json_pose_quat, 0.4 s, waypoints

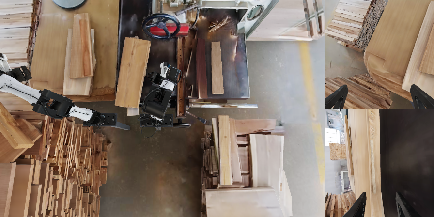R 278 -136 52, 49 70 -51, -12 -53 -84, 46. L 202 526 260, 47 34 -82, 39 -91 -15, 95. Camera -112 -217 1087, 17 0 -98, 1 -100 0
{"right": {"position": [0.278, -0.136, 0.052], "rotation": [0.452, -0.853, 0.172, -0.198], "gripper": 0.046}, "left": {"position": [0.202, 0.526, 0.260], "rotation": [0.130, -0.938, -0.169, -0.273], "gripper": 0.095}}

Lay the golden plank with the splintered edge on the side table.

{"right": {"position": [0.283, -0.117, 0.050], "rotation": [0.520, -0.818, 0.158, -0.187]}, "left": {"position": [0.203, 0.526, 0.260], "rotation": [0.129, -0.938, -0.169, -0.274]}}
